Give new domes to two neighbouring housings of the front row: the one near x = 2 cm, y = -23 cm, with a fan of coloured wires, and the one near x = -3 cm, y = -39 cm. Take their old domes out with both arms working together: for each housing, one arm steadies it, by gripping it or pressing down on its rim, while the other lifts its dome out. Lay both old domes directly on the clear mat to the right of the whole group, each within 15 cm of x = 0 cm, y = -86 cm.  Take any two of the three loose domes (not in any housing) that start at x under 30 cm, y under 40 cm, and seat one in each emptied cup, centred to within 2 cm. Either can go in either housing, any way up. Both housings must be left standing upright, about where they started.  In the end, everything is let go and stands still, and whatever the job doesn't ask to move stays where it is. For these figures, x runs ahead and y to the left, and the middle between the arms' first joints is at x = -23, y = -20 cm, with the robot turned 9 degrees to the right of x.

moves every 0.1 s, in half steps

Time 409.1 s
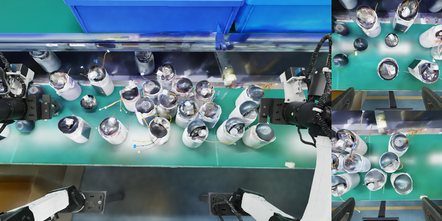C567 R577629305500587549600501497094 L399630307502589546600497501094

R482500503500484496500 L526504500504502500500
R462498506499470492500 L550508499510504501500
R447498509499456490500 L570510498516506501500
R437498510499448488500 L574498499524504502500
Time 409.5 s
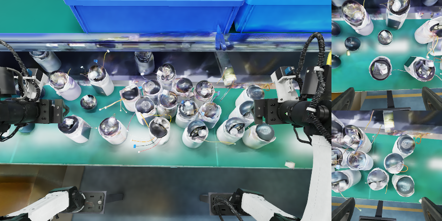C567 R572629306496588548599498511094 L408634306505589545600497495094

R439496508501448486500 L570492504528500502500
R437490508501446486500 L566494508530498500500
R435488506503446486500 L565498510530496498500
R437490506501446486500 L563498510530496496500
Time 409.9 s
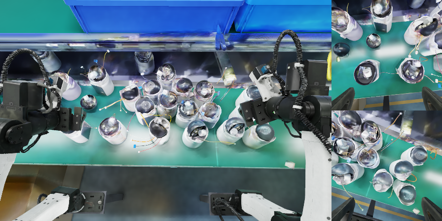C567 R562630308490588546593492536094 L420637304506585552599499489094

R438494502501446486500 L563494512532496496500
R438494500501446486500 L563492512534496494500
R436496498501446488500 L565494510534496494500
R436496498501446488500 L564494508535496492500
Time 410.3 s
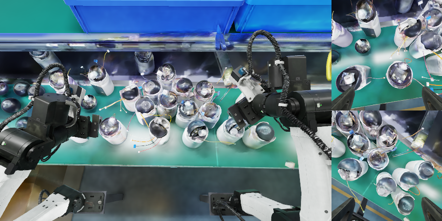C567 R553630310484589543580486559094 L432641303509580560599501484094

R434498496501444488500 L564494508535496490500
R434498496501444488500 L562494508535494490500
R432498494501444488500 L564494506535494488500
R432500494501444488500 L564494504537494488500
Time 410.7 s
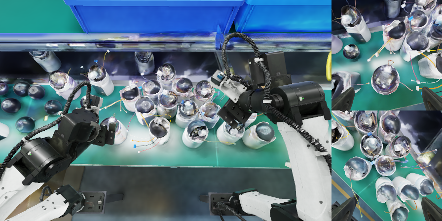C567 R543631311479590539560480578094 L444646301512573567598503479094

R432502492499444488500 L562496502537494486500
R435502490499444488500 L560494500537494484500
R435504488501444488500 L558494500537494482500
R435504486501444488500 L558496498535494482500
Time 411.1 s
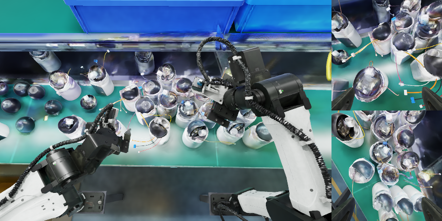C567 R533632311476591533536476590094 L454652297516565574597505475094

R433506486501444488500 L556500496535494482500
R433506488501444488500 L557504494533492482500
R433510486501444486500 L553512491531492482500
R435512484501444486500 L553518491529492482500
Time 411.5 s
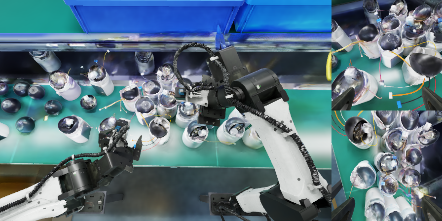C567 R523634311473592528509473596094 L463658294520556581596506472094

R437512482501446486500 L549522489529492482500
R439514482501446486500 L547524489527492480500
R441516482501446486500 L545526487527492480500
R441518482501444484500 L543526485527492478500
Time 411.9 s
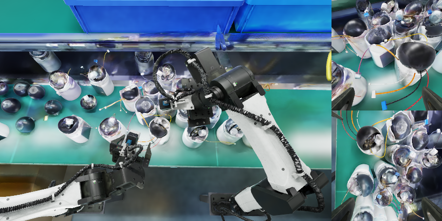C567 R514636310472593523485472595094 L470666290522548585595507471094

R443520482501444484500 L541528485525494478500
R443522480501444484500 L539528484525494478500
R447528479501446482500 L537528486526494476500
R447530479501446482500 L539530486526494476500
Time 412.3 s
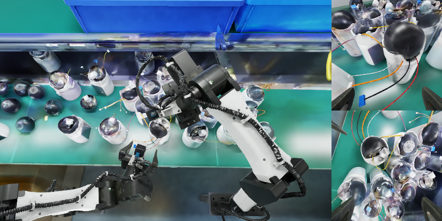C567 R502640309472595517456472585094 L476677286525539589595508469094

R449538479501446480500 L537532492526494474500
R453542481499446480500 L536530498526494474500
R461550484497450480500 L533522512526494474500
R471550486495458480500 L531508518526496474500
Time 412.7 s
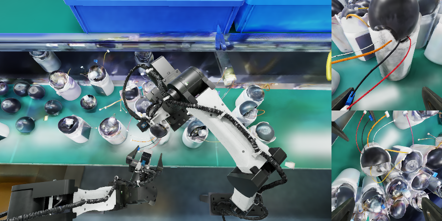C567 R494647308476596511434476571094 L481689285526530592595508470094

R481546485493466482500 L527494522524496473500
R489530485495476486500 L519480519519496477500
R495526484493484488500 L512474525517494479500
R501522484493490488500 L506476528515494485500
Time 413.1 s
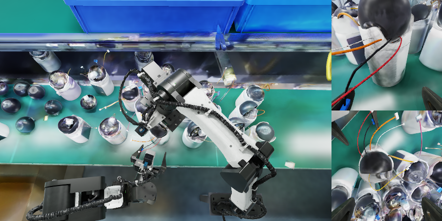C567 R491652308480598508426480564094 L484690287529521593595503469094

R503526486491492487500 L502486528513494489500
R503528486491494487500 L502488524510496493500
R503526484491494487500 L507488520508498493500
R503526482491494487500 L509490521508498493500
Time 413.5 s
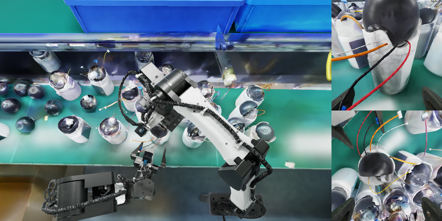C567 R491655308482598506425482564094 L484690290527517595596503472094

R503528482489494487500 L511492521508500493500
R505526482489496487500 L513492517506500492500
R507522482491496489500 L517488513504502492500
R507514482493496490500 L518486507504502492500
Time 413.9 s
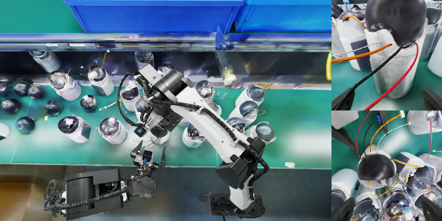C567 R490657308484599505424485564094 L483691292526515595596503473094

R507510482493496492500 L516488507502502494500
R507510482493496492500 L514492505502502494500
R507510482493496492500 L514492505
R507510482493496492500 L510494505
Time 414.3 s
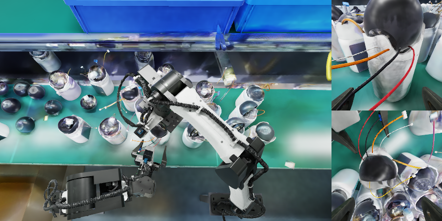C567 R490658307485599503424487563094 L484690293527514595596501473094

R507508486494498494500 L506498502
R504502492
R504498498
hold
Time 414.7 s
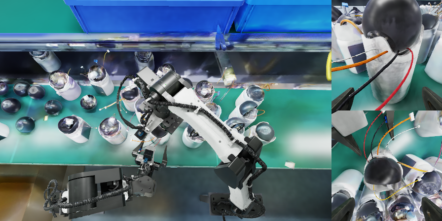C567 R491659306488599501423490563094 L485689293527513595596500473094

hold
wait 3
R498510496494500500500 L509500517
R495522488488500499500 L516500533
R495522488488500499500 L514500529
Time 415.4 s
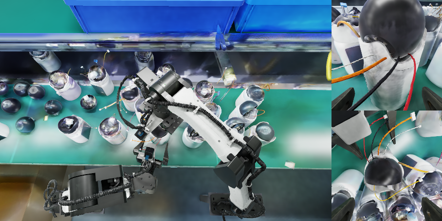C567 R491660306489599500423491563094 L486689296526512596596499474094

R493528482484500501500 L512502527
R494532476482502503500 L511504521500504504500
R494530476482502503500 L509506519
R491534477484502503500 L507506514
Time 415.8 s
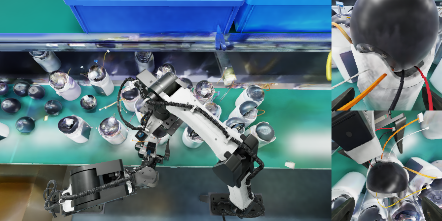C567 R492662304490599496423495563094 L487689300526513596596500474094

R487530485488502505500 L507502508
R487534487490502505500 L507500508
R485526489492502505500 L506500506
R485524491494502508500 L504502504
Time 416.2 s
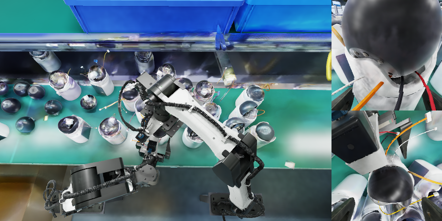C567 R492666304492599494422498563094 L488689301527513595596500473094

R483524491496502508500
R485524489494502508500
R483518491496502508500
R482512493495502510500
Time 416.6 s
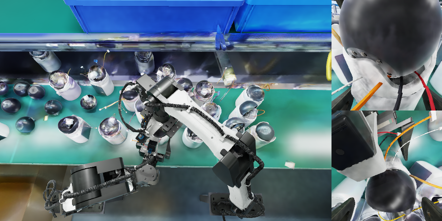C567 R492668304492599493422498563094 L488689301527513595596500472094

R485510491496502508495 L500502500500500502495
R487508489496502508495 L500502500500500502495
R487508489496502508492 L500502500500500502492
R487508489494502508492 L500500500500500502492
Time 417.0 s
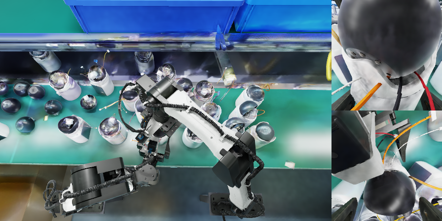C567 R491669304492599493422498563085 L488689301527513595596500472085

R487504489496502508492 L500500500500500502492
R489500491496502508492 L498502500498500500492
R492500494498502506492 L496502500500498500492
R496496496500502504492 L496502500500498500492
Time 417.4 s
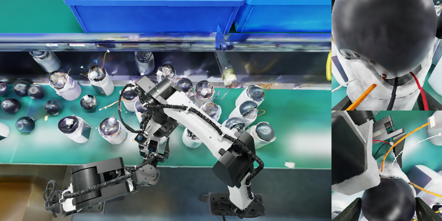C567 R490671303489599491422497563073 L489689301529513595596500471078

R498494498500502502492 L496502500500498500495
R500492498500502502492 L496502500500498502495
R500492498500500502495 L496502500500498502506
R500492498500500502495 L496502500
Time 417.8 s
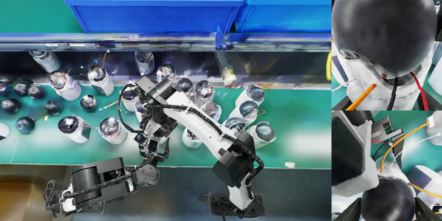C567 R490671303489599491423497564072 L489689301529513595596500471078

R500492498500500502506 L496502500
R500492498 L496502500
R500492498 L496502500
R502492498 L496502500
R502492498 L496502500
R502492498 L496502500
R502494498 L496502500
R502496500
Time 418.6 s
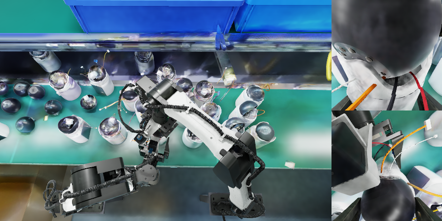C567 R489670302488599491423496564072 L489689301528513595596500471078

hold
R504502502
R504502502
R504502502
R504502502
R504502502
R504502502
hold
R504502502
hold
R502494502
R502486502
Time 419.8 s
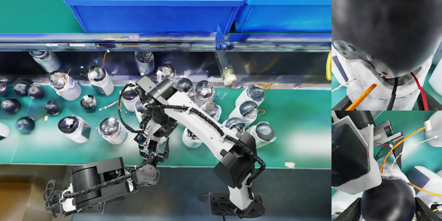C567 R490669302488599490423497564072 L489689301528513595596500471078

R500474502
R498466506
R498458504506500502500
R500456502506500502500
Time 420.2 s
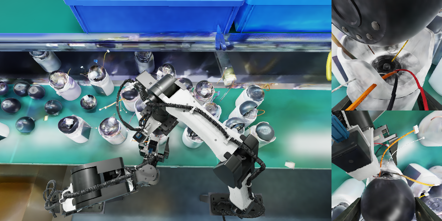C567 R489663302486599492423494564072 L489689301528513595596500471078

R508448504509502509500
R513428511515506515500
R531420522517512515500
R546416533517518515500
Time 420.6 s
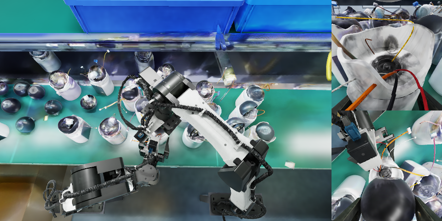C567 R491654303481598498425487565072 L489689301528513595596500471078

R542436535513518511500
R550452537511520509500
R552462537510522507500
R563462546510526505500 L498500500498500500516
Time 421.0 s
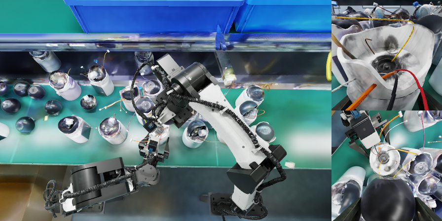C567 R500647308477597504432481571072 L489690301528513595596501472081

R573464549508528504500 L498500498498500500516
R575468549508528502500 L502498498500502498510
R575468549510526503500 L512486497501504490500
R575470547512526503500 L510486495501504490500
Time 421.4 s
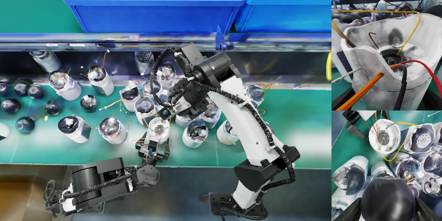C567 R512644314477597508443480580072 L487691301525515596596505474093

R577470545512524503500 L509486491501504490500
R577474545512524503500 L505486484501504490500
R579480545510524501500 L503486478501504490500
R579484543510522501500 L504484476501504488500
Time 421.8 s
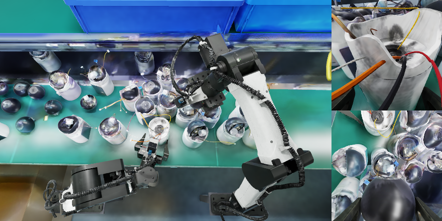C567 R525641320478597514456478587072 L486692299525516596596507474093

R579486543510520499500 L507478476503504486500
R582484539510520499500 L509476477501504484500
R584484537510520499500 L512474475501504482500
R584484535510520499500 L510472473501504480500
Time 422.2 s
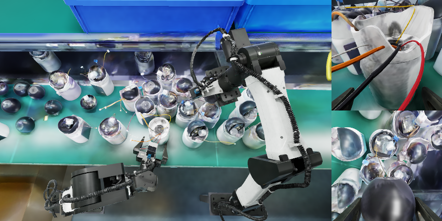C567 R538641325480597517468478592072 L485693296525516595596508473093

R586484535512520499500 L510472471501504482500
R584484533512520497500 L508474470501502482500
R584484533512518497500 L508474470501502482500
R586484531512518497500 L508476470501502482500
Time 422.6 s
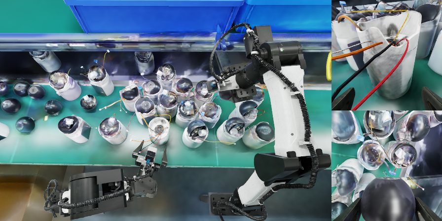C567 R552641328483597520480477595072 L484692292525515596596508473093

R588486532512518497500 L506478468499502484500
R590490530510518497500 L514478471499502484500
R588494528508518497500 L520478473501502482500
R588498528508518497500 L524484473501504484500
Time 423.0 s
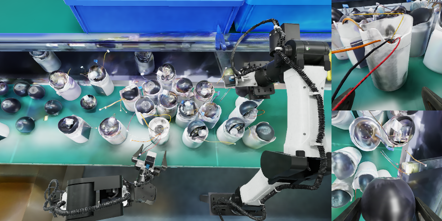C567 R566639330486596525491474596072 L484691287526514596596508473093

R589504526504518496500 L528484474501504484500
R591512526502518496500 L532486474501504484500
R591516526502518498500 L536488474499502484500
R593526524500518498500 L541490479499502484500
